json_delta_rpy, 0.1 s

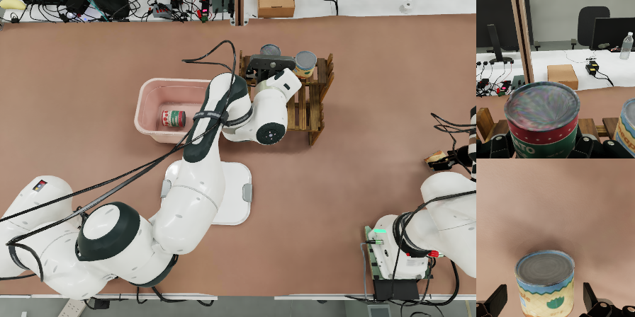R 273 -738 42, 25 12 -96, -47 88 -1, 90. L 522 -85 300, 91 -6 -40, -7 -100 -2, 62. Camera -78 6 1063, 33 1 -94, 0 -100 -1

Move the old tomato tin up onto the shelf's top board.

{"right": {"position": {"x": -1.3, "y": 0.5, "z": -1.4}}, "left": {"position": {"x": -0.1, "y": 0.0, "z": 0.5}, "grip": 0.25}}
